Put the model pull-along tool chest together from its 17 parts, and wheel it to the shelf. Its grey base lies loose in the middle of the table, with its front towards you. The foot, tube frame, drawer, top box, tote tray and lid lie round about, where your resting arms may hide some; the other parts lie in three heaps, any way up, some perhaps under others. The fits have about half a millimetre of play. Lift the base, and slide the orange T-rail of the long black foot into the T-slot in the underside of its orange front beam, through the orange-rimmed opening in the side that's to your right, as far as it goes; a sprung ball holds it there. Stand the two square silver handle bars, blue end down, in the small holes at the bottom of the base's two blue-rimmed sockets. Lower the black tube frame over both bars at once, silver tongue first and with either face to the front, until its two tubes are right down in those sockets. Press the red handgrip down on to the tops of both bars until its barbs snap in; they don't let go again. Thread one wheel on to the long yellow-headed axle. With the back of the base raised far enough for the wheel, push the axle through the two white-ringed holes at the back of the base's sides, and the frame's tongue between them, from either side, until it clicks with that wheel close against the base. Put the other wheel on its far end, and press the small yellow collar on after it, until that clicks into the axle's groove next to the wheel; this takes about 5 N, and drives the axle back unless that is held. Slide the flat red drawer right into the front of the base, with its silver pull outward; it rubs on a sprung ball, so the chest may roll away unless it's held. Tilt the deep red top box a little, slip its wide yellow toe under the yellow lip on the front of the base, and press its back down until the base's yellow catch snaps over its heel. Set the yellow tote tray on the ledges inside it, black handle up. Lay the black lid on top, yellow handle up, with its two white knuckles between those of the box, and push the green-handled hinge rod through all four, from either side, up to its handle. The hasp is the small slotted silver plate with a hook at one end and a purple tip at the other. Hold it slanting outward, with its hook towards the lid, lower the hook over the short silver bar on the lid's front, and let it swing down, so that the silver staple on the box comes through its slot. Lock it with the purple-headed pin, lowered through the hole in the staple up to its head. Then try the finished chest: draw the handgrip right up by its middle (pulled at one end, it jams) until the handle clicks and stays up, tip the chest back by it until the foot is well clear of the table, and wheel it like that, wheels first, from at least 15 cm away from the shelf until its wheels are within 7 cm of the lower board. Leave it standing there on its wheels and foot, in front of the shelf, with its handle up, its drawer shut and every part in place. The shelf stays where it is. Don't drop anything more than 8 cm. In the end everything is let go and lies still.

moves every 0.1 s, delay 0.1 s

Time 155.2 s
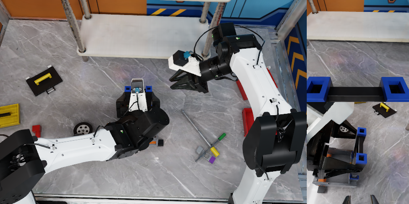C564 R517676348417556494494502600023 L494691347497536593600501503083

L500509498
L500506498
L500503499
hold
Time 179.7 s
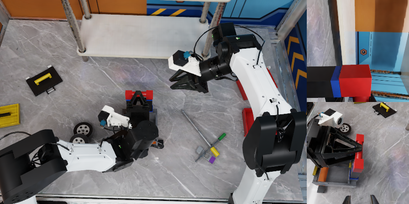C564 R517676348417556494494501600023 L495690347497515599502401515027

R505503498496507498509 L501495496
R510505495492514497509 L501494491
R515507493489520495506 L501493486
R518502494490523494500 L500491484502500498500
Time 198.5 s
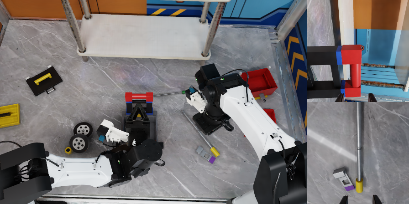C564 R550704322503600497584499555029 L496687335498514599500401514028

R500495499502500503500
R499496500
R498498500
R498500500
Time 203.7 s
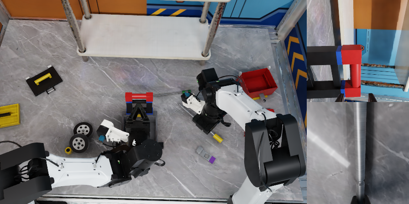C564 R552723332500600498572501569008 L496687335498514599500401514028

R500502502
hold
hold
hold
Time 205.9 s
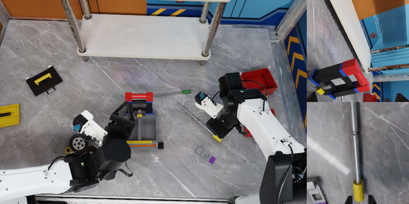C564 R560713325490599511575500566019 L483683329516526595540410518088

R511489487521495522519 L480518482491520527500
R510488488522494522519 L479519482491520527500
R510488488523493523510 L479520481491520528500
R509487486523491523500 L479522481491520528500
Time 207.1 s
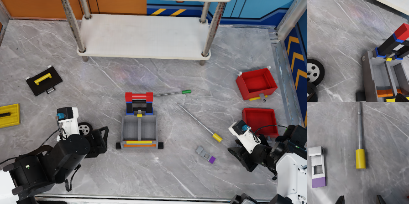C564 R571713313454575547572501569037 L461693316526562574593463498088

R494495504503499505500 L478511480492520524500
R493496503502499505500 L479508481492521523500
R495497502501500504500 L479507481492521523500
R496498501500500503500 L478507481492520523500
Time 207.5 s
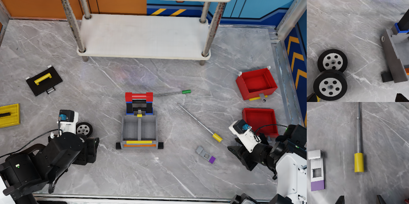C564 R570712314452573549572501570037 L453698311521573564598486484088

R497499500 L479507481493521523500
L479507482493520522500
L485503487495515515500
L489504491496512512500
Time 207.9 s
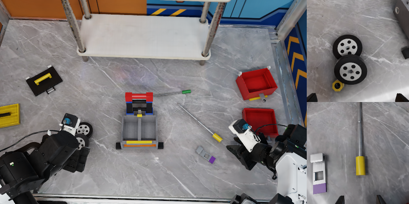C564 R569712314450572549572502570037 L446701307513582555594506468088

L492505495497510509500
L494504497498509507500
L497506499498506505500
L499507500499505502500
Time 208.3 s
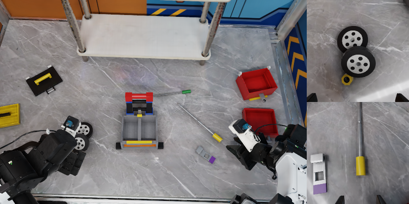C564 R569712314450572549572502570037 L443702306510585552590515460088

L500509501499503501500
L501511502
L503511503
L504508503
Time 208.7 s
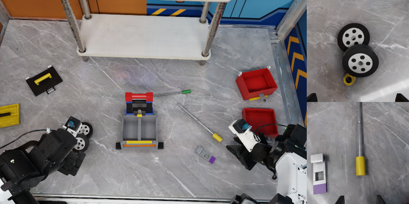C564 R569712314450572549572502570037 L442704306508586551589517458088

L504504503
L504502502
L503501501
L503502500
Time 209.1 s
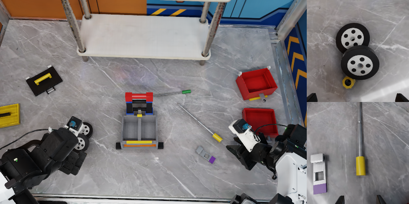C564 R569712314450572549572502570037 L442706307508586551589517457088

L502502500
L502502500
hold
hold
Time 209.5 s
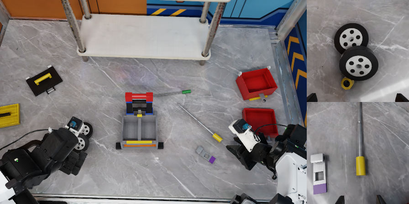C564 R569712314450572549572502570037 L443707307509586551589516457088

hold
hold
hold
hold
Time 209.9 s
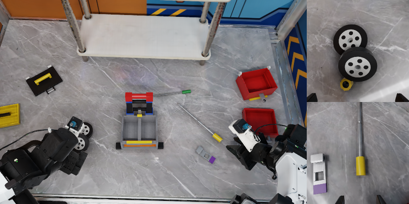C564 R569712314450572549572502570037 L443706307510585551589516457088

R495510507 L501511506
R490517512501500500500 L503519512500501499500
R489520513 L504522514
R493519514 L507518515
R496514517503503499500 L509512515503502498500
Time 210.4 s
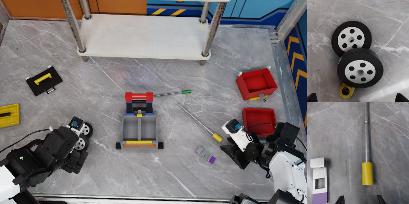C564 R565717316448572546570504572037 L442713309508587549589516457088

R497512516503503499500 L509509514504501497500
R498509513502503499500 L507507511503501498500
R499508511502503500500 L505506510
R499507510 L504505509
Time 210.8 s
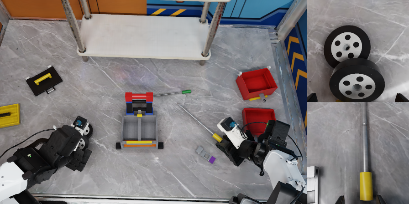C564 R563720319449572548570503571037 L444717312510586551589515456088

R499508508 L504506508
R498508507 L503508507
R498508507 L503508507
R498506506 L502506506
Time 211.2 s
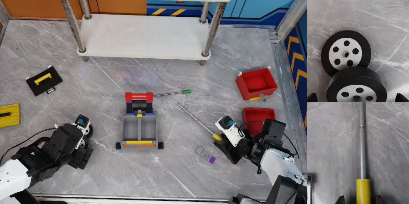C564 R562722321449571548571503571037 L445719314510585551589515456088

R500504505 L503503504
R501502504 L502501503
R501502502 L501501502
R501503501
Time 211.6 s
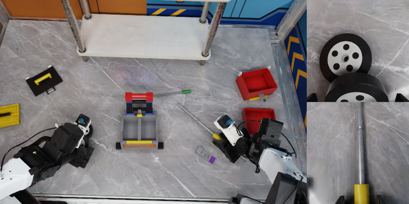C564 R561723322450571549571502570037 L445719315511585552589515456088

R501503500
R500502500
hold
hold
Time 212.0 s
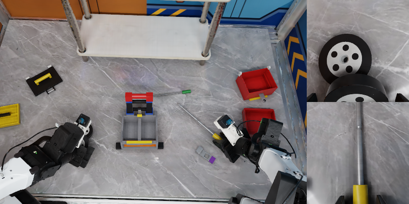C564 R561723323450571550572502570037 L445720315511585551589515456088

hold
hold
R500501499499500500469 L500500500500500500463
R500501499500500500469 L500500500500500500463
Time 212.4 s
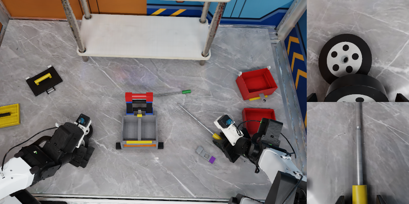C564 R561723323450571550572502570029 L445720315511585551589515456079

R500501498499500499486 L500500500500500500481
R500501498499500500491 L500500500500500500488
R500501498499500500491 L500500500500500500488
R500501498499500500491 L500500500500500500488
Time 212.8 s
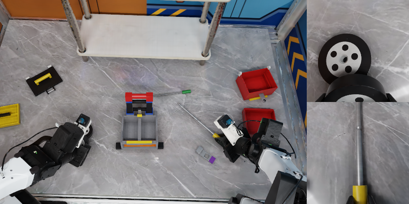C564 R561723323450571550572501570016 L445720315511585551589515456064

R500489498 L501487500
R500476499 L501473500
R498458502501496500490 L509459502501503496490
R497444508504493499490 L519449506503507491490
R492434511507487500490 L530448507504512487490
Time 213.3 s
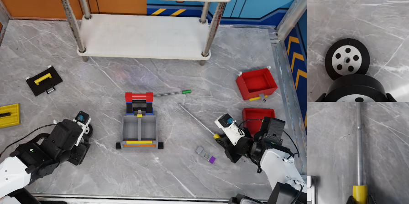C564 R562718322450572548572503570016 L447713316514584552588514455064

R487431507507483501490 L536451506503515485490
R484429504507479502490 L542450507503518483490
R481427503508478503490 L545448508504519481490
R478428503508476504490 L547447509504519480490
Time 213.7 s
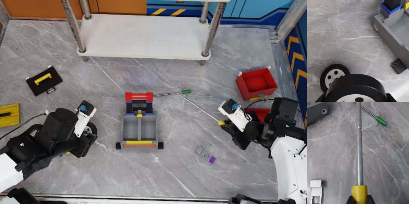C564 R561698327447571546561495579016 L457699319532579552583503445064

R476432503507475504490 L549446509505520480490
R477448502507475504490 L547447510506519480490
R479462500507476504490 L545447510507518480490
R482475498506480505490 L539453509506516482490
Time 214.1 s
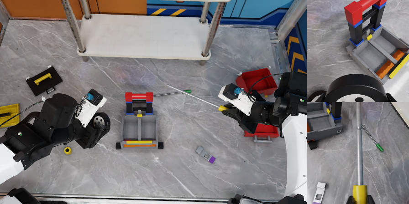C564 R556680331439570537542489590016 L469687321553571546572490432064

R481481501508479505490 L538456510507517481490
R480482506510477505490 L538457512507518480490
R479482510512475504490 L534461512508519478490
R480483511513474504490 L531463511510521476490
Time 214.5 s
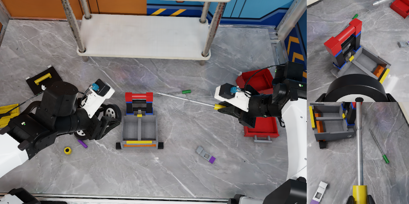C564 R552678331432569526523486596016 L478680325569561539560481423064

R484484507511481505490 L528466510511521475490
R489484503509488506490 L527470508511523475490
R492484500506494506490 L525477505510523476490
R493484501505496506490 L523480504510524476490
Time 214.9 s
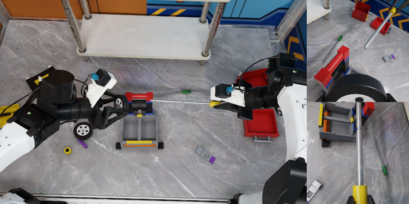C564 R549678333429568518506480598016 L485675330585544529543474414064

R494484502505498506490 L520480503511522476490
R494484503504498506490 L518478502511520478490
R495487503503499505490 L515478500510518480490
R497491502502500504490 L511477497508514485490
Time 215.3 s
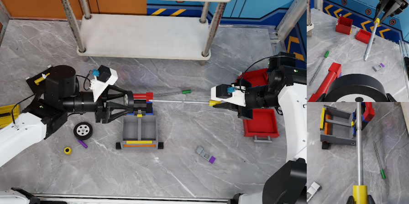C564 R548676333427566518504477597016 L490676333595525516523472407064

R498497500 L509480497507512487490
L508483498506512488490
L508488500505513487490
L507490501504512488490
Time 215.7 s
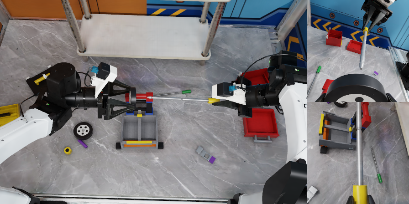C564 R547674334425563519504476597016 L492673334599513507510474404064

R501502499 L505488499505509491490
L503485496505506494490
L501485495505504496490
L501489497503503497490
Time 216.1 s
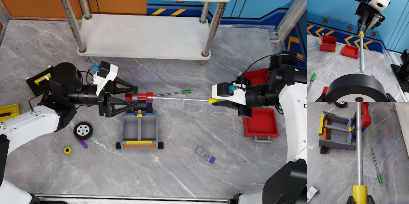C564 R547674334425563519504476597016 L494672335600506500502475403064

L501491497502502498490
L501492497502502498490
L501494498
L501495499
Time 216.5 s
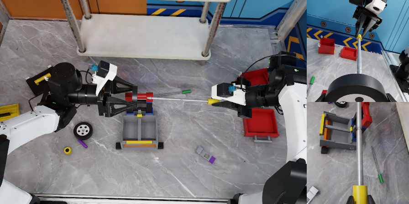C564 R547674333425563518504477597016 L494671334600504499500477403064

L501496499
L501497500
L500498500
L500498500
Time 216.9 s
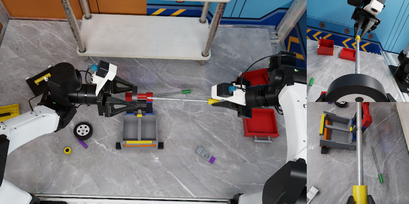C564 R547674334425563519504477597016 L494670334600504498499477403064

L500498500
L500498500
L500498500
L500498501
L501498500
L500498500
L500498501
L500498501
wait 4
L504500499
L508501499
L511501499500501500490
L512502500
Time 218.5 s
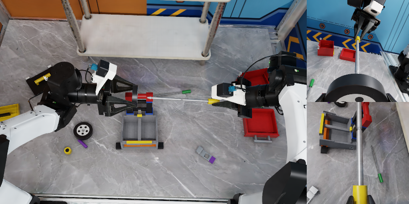C564 R547674334425563519504476597016 L494670334600503498499478402064

L511503500
L511507502
L511508503
L511508504498499501490
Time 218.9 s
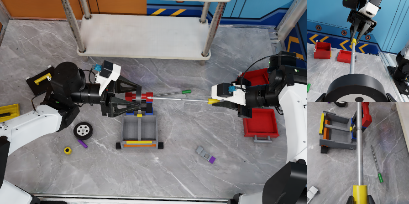C564 R547674334425563519504476597016 L497668332600503496496479402064

L509509504
L506510505
L504510505497499501490
L504510505497499501490
